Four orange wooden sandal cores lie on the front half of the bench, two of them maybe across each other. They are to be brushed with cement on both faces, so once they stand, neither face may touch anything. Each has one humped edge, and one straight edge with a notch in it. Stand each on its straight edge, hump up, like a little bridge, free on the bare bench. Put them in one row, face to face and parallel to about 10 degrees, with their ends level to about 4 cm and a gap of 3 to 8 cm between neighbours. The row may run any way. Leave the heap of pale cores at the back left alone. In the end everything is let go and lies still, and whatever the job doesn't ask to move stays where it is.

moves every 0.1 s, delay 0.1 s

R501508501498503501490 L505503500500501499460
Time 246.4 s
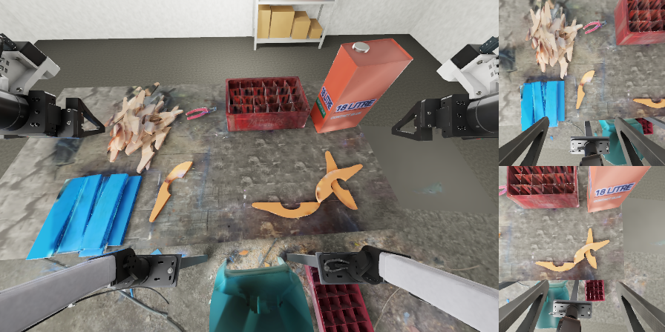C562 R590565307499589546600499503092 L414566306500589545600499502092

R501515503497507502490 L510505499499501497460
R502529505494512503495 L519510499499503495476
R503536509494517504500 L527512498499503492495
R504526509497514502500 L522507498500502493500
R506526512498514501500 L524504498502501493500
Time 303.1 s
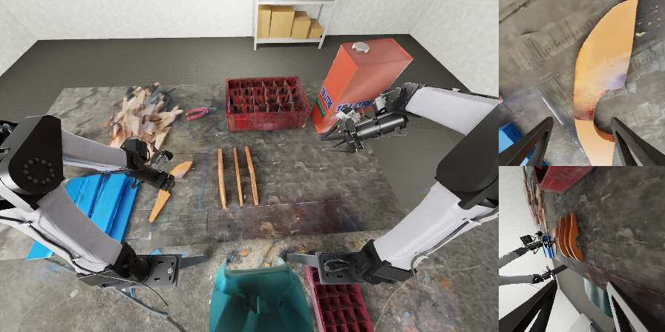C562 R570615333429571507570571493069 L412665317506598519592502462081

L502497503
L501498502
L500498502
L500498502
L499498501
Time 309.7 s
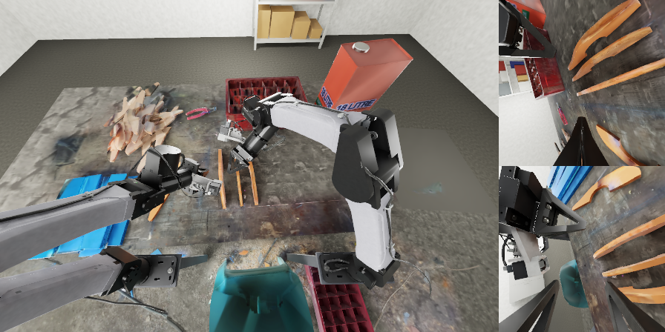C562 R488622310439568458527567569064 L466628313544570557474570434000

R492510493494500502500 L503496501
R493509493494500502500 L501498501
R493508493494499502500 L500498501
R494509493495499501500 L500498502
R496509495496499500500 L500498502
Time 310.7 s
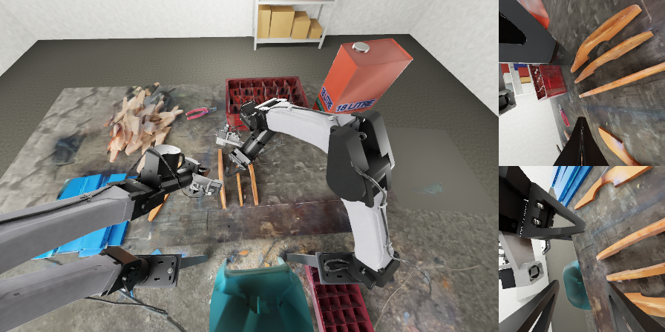C562 R487625308439564454525571566064 L467627313546568557474571435000

R500498502
R500498502
R500498501
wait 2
L499502499
L499502499
L496503499498496499520
L492505500495492498520
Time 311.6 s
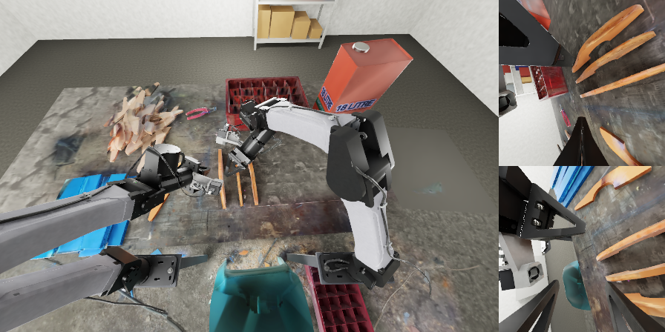C562 R486624308438564455525571566064 L468627314546568557474572435006

L486508500492485496534
L479511501488480495521
L470516503486475495530
L464519503485473495520
L461521503484472495530
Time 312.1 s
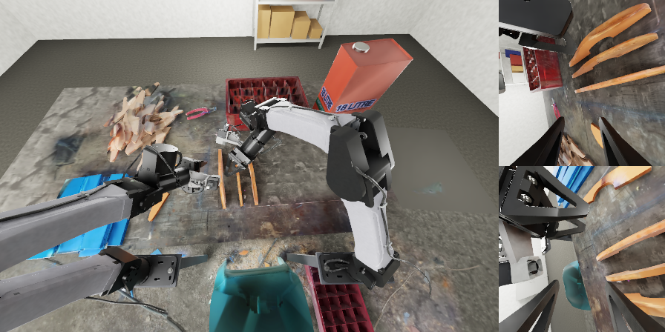C562 R486624308438564455525571566064 L462628315540571558492566425059

L461523502484473496521
L461525501483473496513
L462526499483473496500
L462526499483473495500
L462526498483473495500
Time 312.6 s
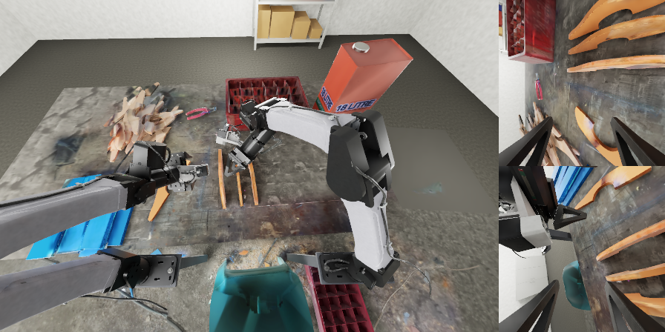C562 R486624308438564455525571566064 L450633317529577557517554418081

L462525498483473495500
L463525497483474495500
L464525496482474495500
L464526494482474495500
L465526492482474494500
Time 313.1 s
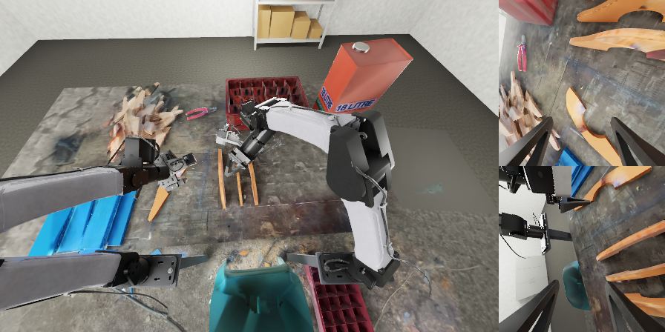C562 R486624308438564455525571566064 L435640320517585550548537421081

L465527491481474494500
L465527490481475494500
L467527490481475494500
L468527488481475494500
L469528487481475493500
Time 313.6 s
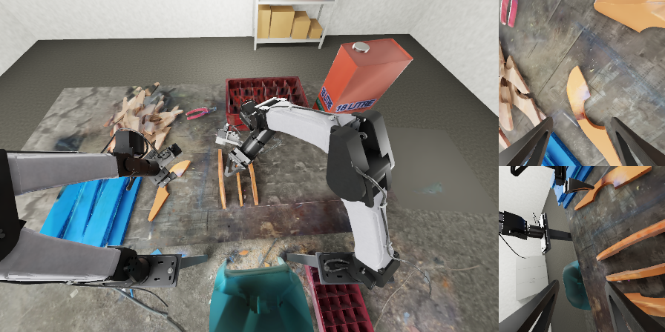C562 R486624308438564455525571566064 L422645322511590541570523432081

L472526486480474493500
L476524484480474493500
L483529483481477494500
L487536481482480494500
L492541479485486496500
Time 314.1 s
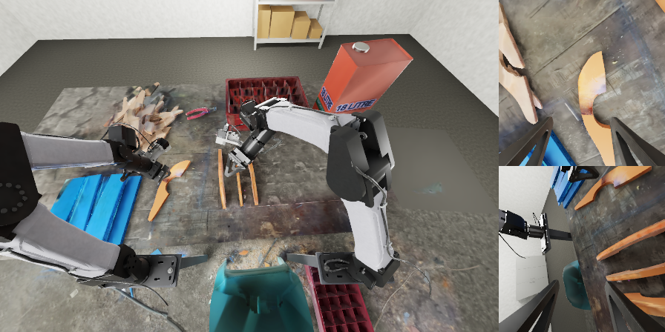C562 R486624308438564455525571566064 L412651324509595531587508452081

L495539479488491498500
L498532483492494499500
L497528487494495500500
L497526488495496501500
L498525486495496501500
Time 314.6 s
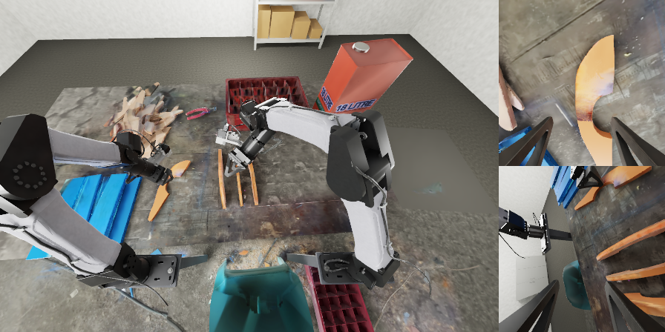C562 R486624308439564455525571566064 L411660322510597524591502458081

L498524486495496501500
L498521484494497501500
L498522482493497500500
L499523481493497500500
L499523481493497500500
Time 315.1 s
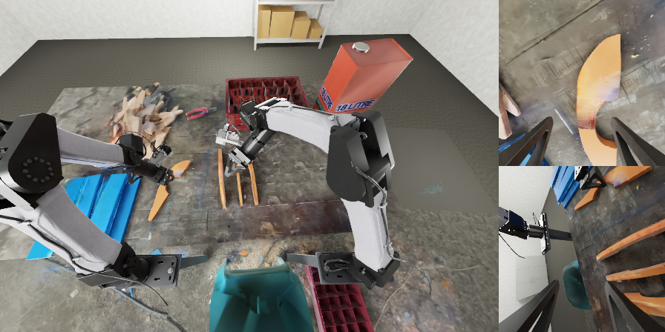C562 R486624308439565455525571566064 L411663323509596525591502458081

L499521482494497500500
L499518482494497501500
L499516481494497500500
L499516480493497500500
L499517479492497500500
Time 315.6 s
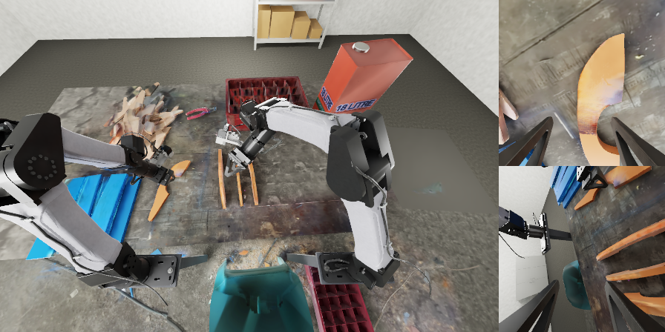C562 R486624308439565455525571566064 L411664324509596526591503458081

L499517478492497500500
L499515480493497500500
L499509486495498501500
L499503494
hold
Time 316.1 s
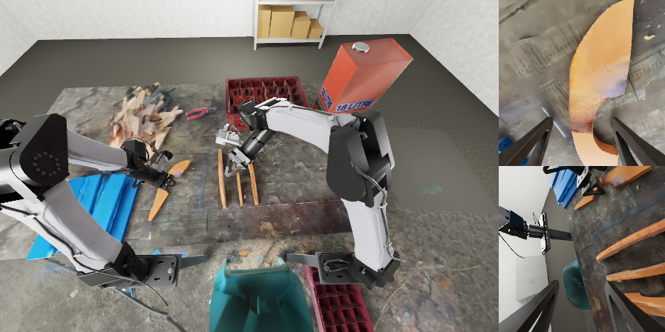C562 R486624308439565455525571566064 L411668319509597521592500460081

hold
hold
hold
L501502499500500499478
L501503499500500499478
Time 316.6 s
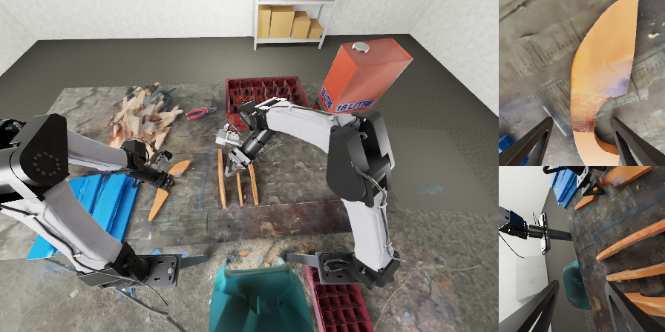C562 R486624308439565455525571566064 L410668319508598520592501461076

L501503500500500500460
L501502501500500500460
L500502501500500500460
L500502501500501500472
L500502501500501500473
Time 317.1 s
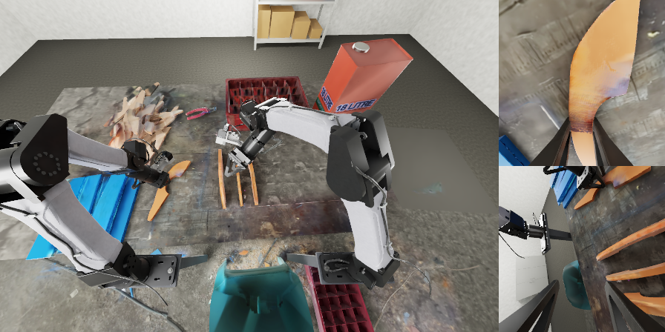C562 R486624308439565455525571566064 L410669318508598520592500461028

L500502501500501500473
L500502501500501500473
R500499501 L500488501
R501499501 L500473501
R501498501 L503459501503504501490
R502498501 L506446503506508502490
R503497502 L512443506511515504490
R504496502 L519451501511520505490
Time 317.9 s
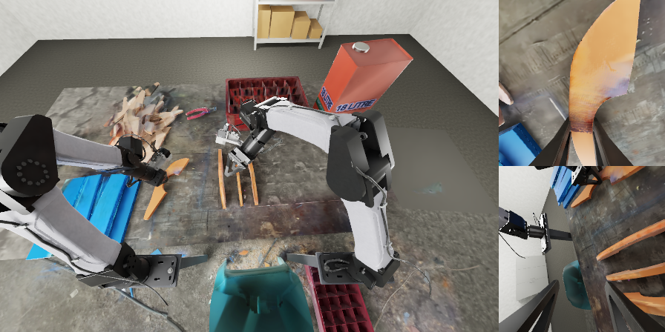C562 R486624308439565455525571566064 L410660319508597523591503459028

R505496502 L528465494510524505490
R506497503 L532472493511525505490
R507496504 L533474497513525505490
R507496505 L533472503516525505490
R507496505 L532469510520525505490
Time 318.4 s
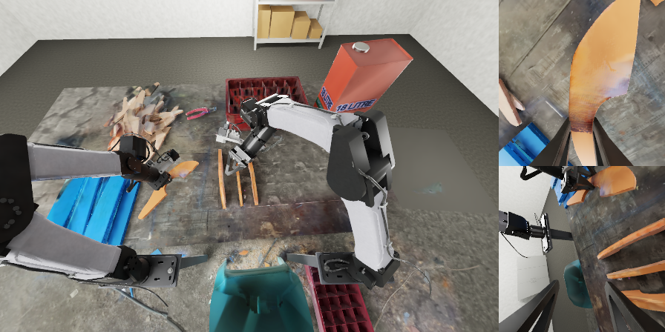C562 R487622309439565454526571565064 L421652314510595528576511436028

R507495505 L532468512521525505490
R507496505 L533468512521525505490
R508497504 L534468512521525505490
R508498504 L534468511521525505490
R508497504 L533468511521524505490
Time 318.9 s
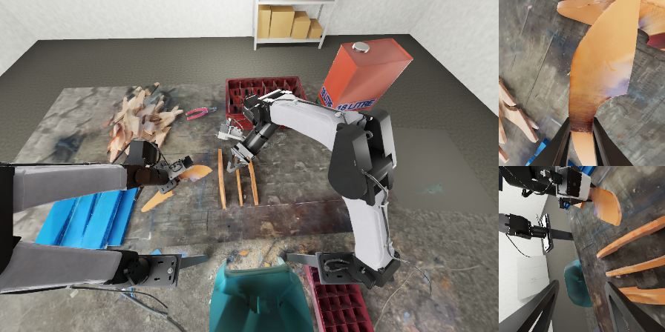C562 R489620310439565455526571566064 L434647313515591539552526419028

R507497504 L533467511521524504490
R507498504 L533467511521524504490
R508498503 L534467510522524504490
R508498504 L535467509522524504490
R508499504 L535467508522524504490
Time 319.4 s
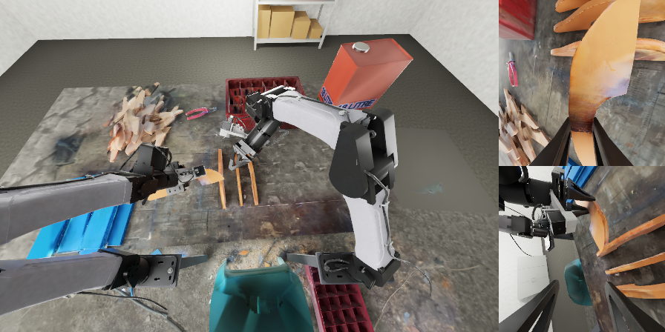C562 R490618311438564455526571566064 L448641312524584548522543413028

R508499504 L535465509522524504490
R507500503 L535465509522524503490
R507501503 L536465509522524503490
R502506499 L533466508522524503490
R497512496 L530467507522525502490
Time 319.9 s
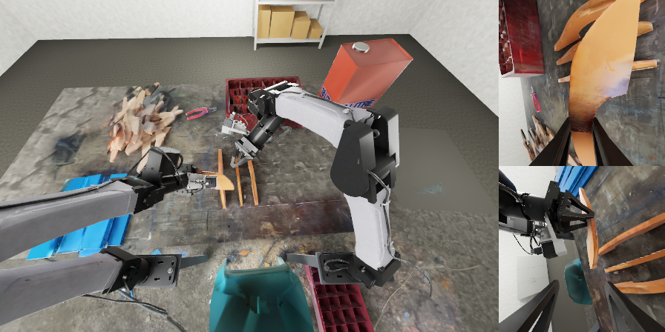C562 R492616313438565455526571566064 L459636312533579552496556417028

R493516493 L523470507520520501490
R491520492 L520472507517517499490
R489520492 L518473506514514498490
R488517494 L517474506513511496490
R490514497 L516474506512510496490
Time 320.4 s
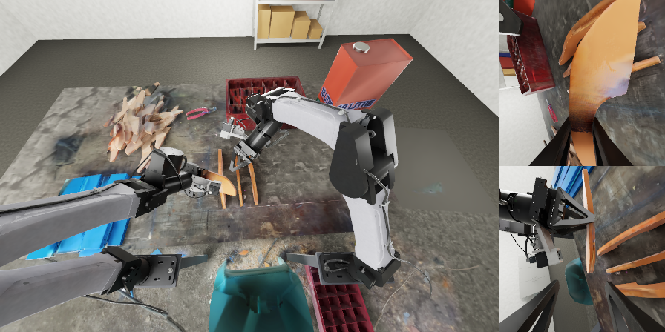C562 R490619310439565453526571565064 L463634312538575554477564427028

R491512499 L515475505510508495490
R491512498 L513476505509506495490
R491512497 L513476505509505494490
R491512496 L512476505509505494490
R493510498 L512476505509505494490
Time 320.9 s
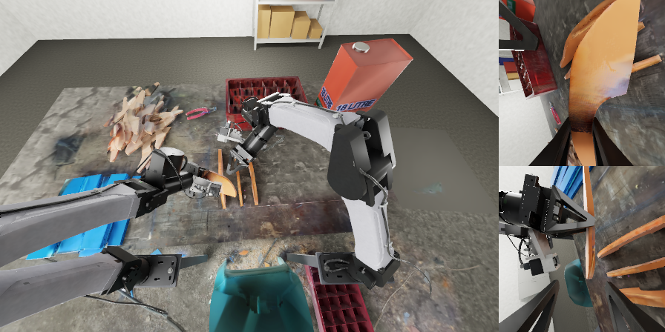C562 R488622308439565454526571565064 L465633312540574554474566430028

R495508500 L510480505507504495490
R496507501 L507488503504503497490
R497507500 L503495501
R497507500 L502498500
R498505499 L501498501
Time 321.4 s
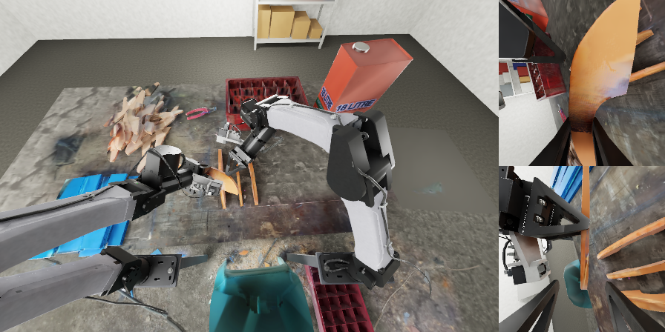C562 R487623308439565454526571565064 L467628313545569557474571435028

R498502500 L500498501
L499499501
L499499501
L499499501
hold
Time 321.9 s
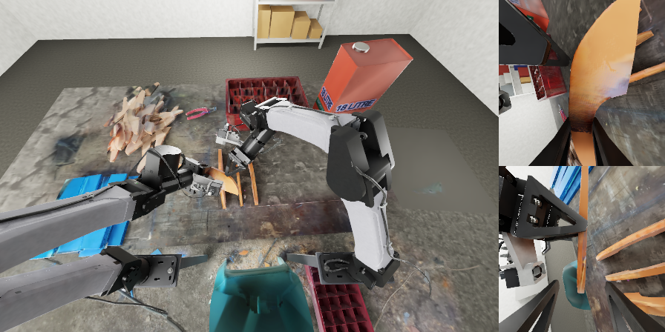C562 R486624309439565455525570566064 L468628313546568557474571435028

hold
R491509493
R481519486
R482517487
R483513491501501501492
R486511498502502502492
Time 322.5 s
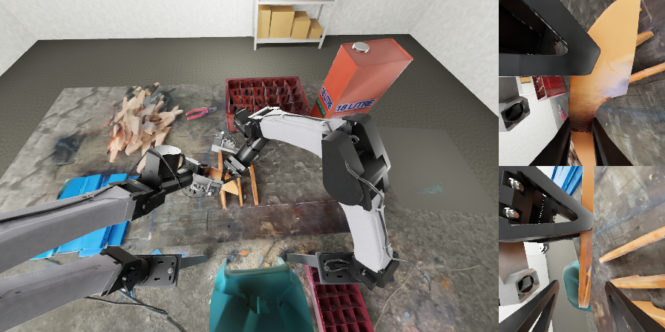C562 R482629303440565453525571566062 L468628313546568557474571435028

R491509502501502501460
R494504505501502501460
R496501505501501501462
R497501504501500501481
R496500502500500502488
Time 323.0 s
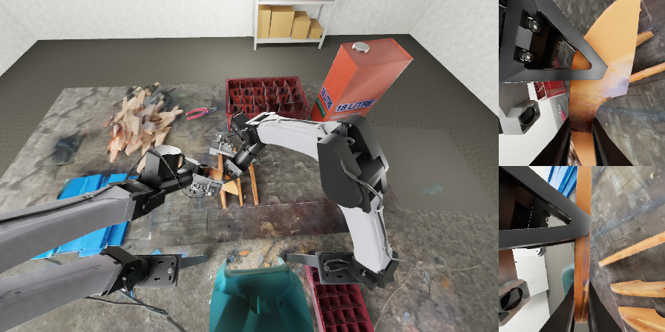C562 R481631303440566455526570566012 L468628313546568557474571435028

R497500502500500502488
R497500502500500502488
R497500502 L500499501500499500540
R497500502 L500499500500500500540
R497500502 L498497498500499500534
R498500501 L496496495500499500505
L490489487
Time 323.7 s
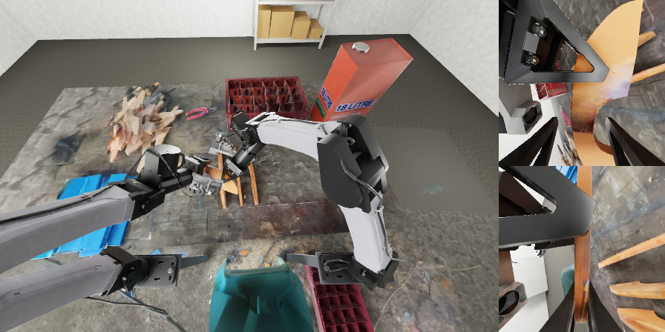C562 R480631303439565455526570567012 L468626313546567558475572436068

L484485480
R503501500500503498490 L475486472497500502500
R507501501502506496490 L468494466494500503500
R508501501503507495490 L473507467491501503500
R514498502506510493490 L471516464489502504500
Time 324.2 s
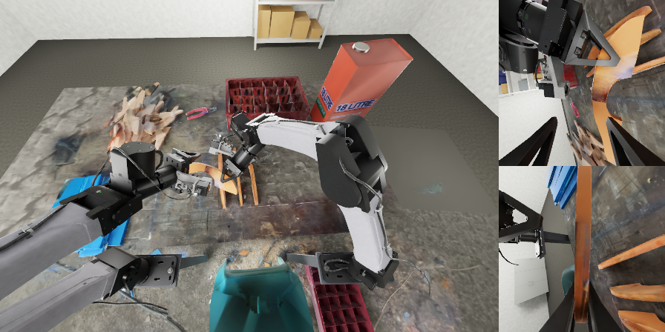C562 R480633303438565455528571565012 L461612310546561565478579442069

R516489507510513492490 L469521461488503504500
R516484510513513492490 L469519461489503503500
R522483515515516490490 L474519463490505502500
R530488517516519488490 L479522465489506501500
R538492516516522485490 L489524472489506501500
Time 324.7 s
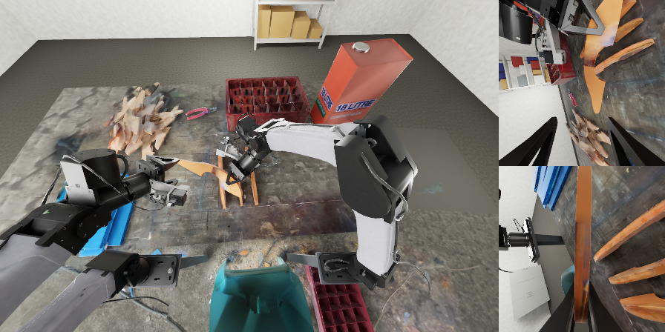C562 R487633302440574468545563563012 L446609302542563565477577440069

R539492518517523484490 L500523477490506500500
R541491523519524484490 L506520482491506499500
R543491525519525484490 L505518486493504499500
R545492525519526484490 L504517488493503499500
R546492525519526484490 L504516489494502499500
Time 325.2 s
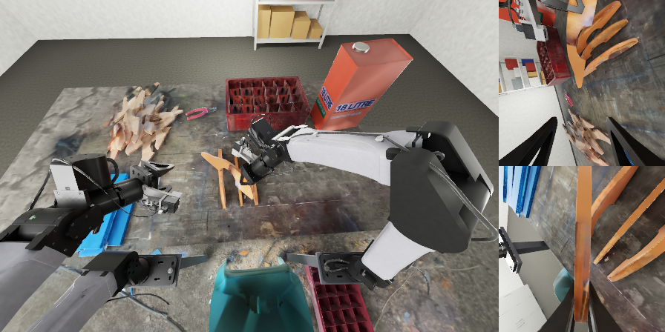C562 R498632302449585489567547558012 L445611299543566562475575438069

R546492525519526484490 L503515490494502499500
R547492525519527483490 L502511493496501499500
R549491525519527483490 L501505497
R551490524519527483490 L501503499
R548500522520527483490
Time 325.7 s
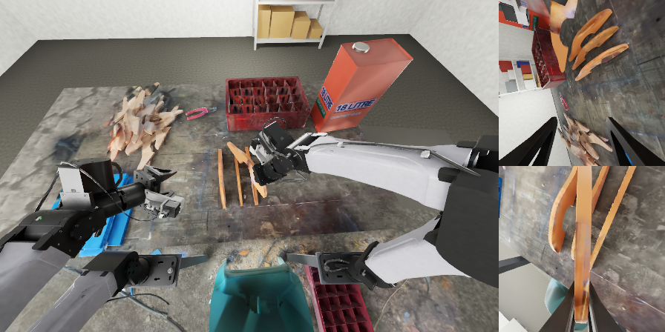C562 R513632306467593514588525541012 L445614296545568558474572436069

R545509522520527482490
R537522520518524484490
R529529519517520487490
R522530517515516490490
R518533514512512492490
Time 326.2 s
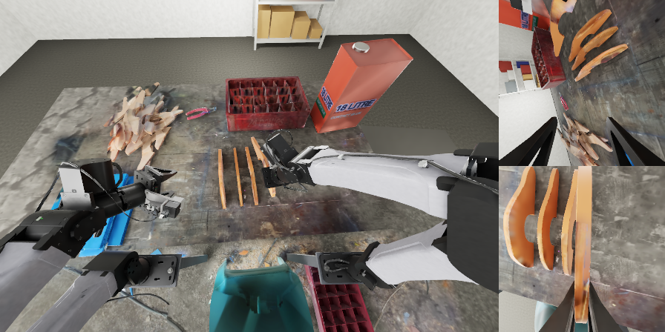C562 R522640309485595529597508523012 L446615296545568558474572435069

R514528515512509494490
R511524515511506495490
R510516513510505496490
R510512512510504496490
R511510511509504496490
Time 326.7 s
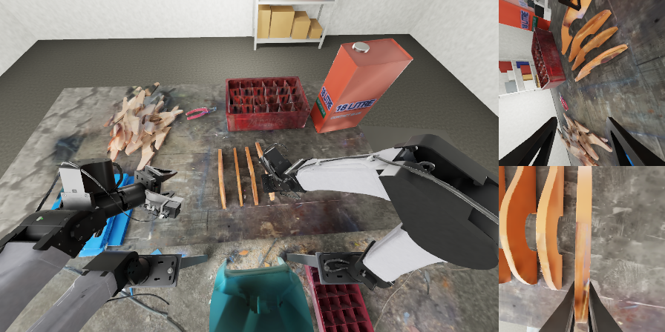C562 R524652310489594532598505519012 L446615296545568558474572435069

R512511509508504495490
R513511507508504494490
R514508507507504494490
R514507507507504494490
R513507507507504494490
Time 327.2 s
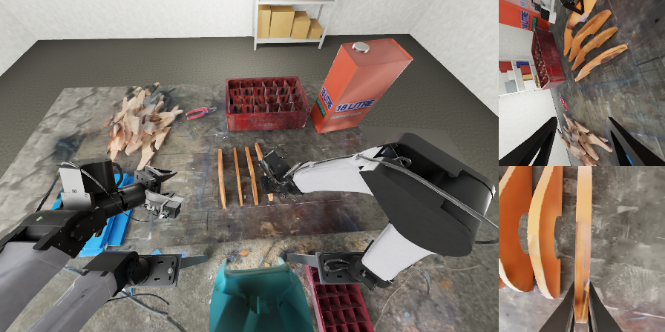C562 R523657311488593533598506519012 L446615296545568558474572435069

R514508506507504494490
R515507506507504494490
R515503505507504494490
R514501506507504494490
R514499506507504494490
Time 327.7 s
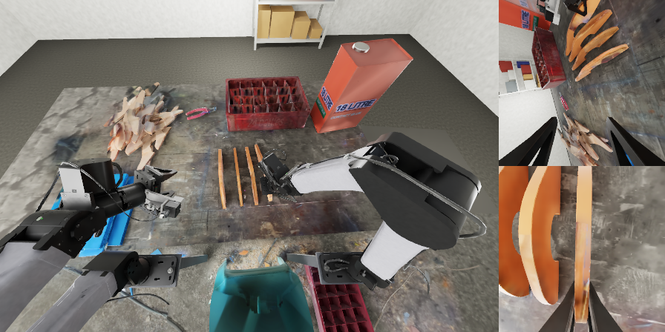C562 R523659311488593534598506519012 L446615296545568558474572436069

R515500505506504493490
R515500505506504493490
R514499505506504494490
R510499505505503495490
R507498505504502497490
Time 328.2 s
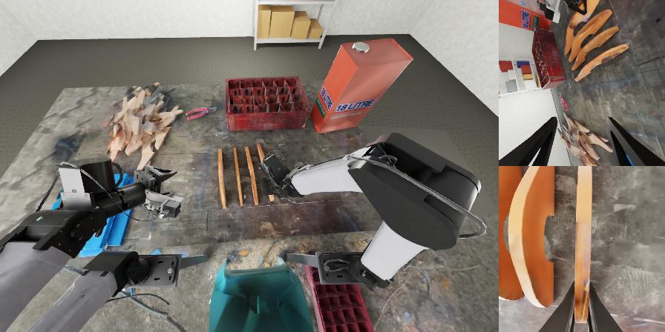C562 R526660311491593537599503517012 L446615296545568558474572436069

R503497505503501498490
R501497503
R501498501
hold
hold
